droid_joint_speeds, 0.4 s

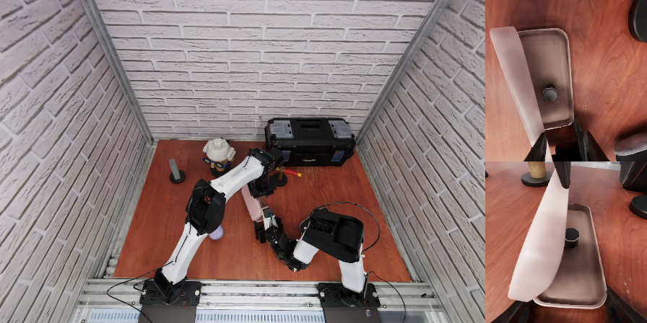R joints 60 116 26 59 34 18, 275 -25 12, 84 33 -43, 36 -93 1, 69. L joints -42 133 123 -76 3 -57, 343 -16 98, 1 -9 -100, 25 -96 9, 36. Camera -116 73 900, 62 -1 -78, 1 -100 2

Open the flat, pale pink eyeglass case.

[0.03, 0.01, 0.02, -0.03, 0.07, 0.02, 0.52, 0.03, -0.10, -0.15, 0.05, 0.01, 0.02, 0.61]
